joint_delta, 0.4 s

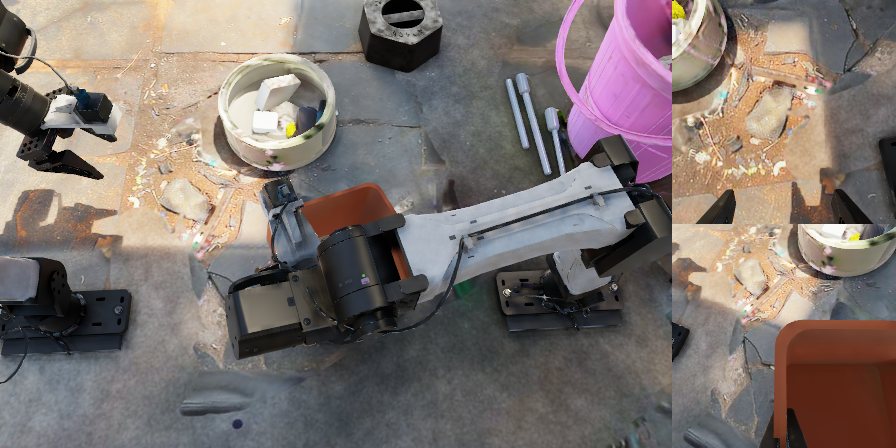R joints 103 111 106 -70 38 78, 5 31 206, 54 35 -76, 38 -91 -14, 5. L joints -3 77 67 -83 31 98, 194 303 173, -9 -51 -86, -99 17 0, 62. Camera -200 -17 781, 40 -3 -92, -5 -100 1

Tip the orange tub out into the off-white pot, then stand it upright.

R517569579371558484495 L500500500500500500499
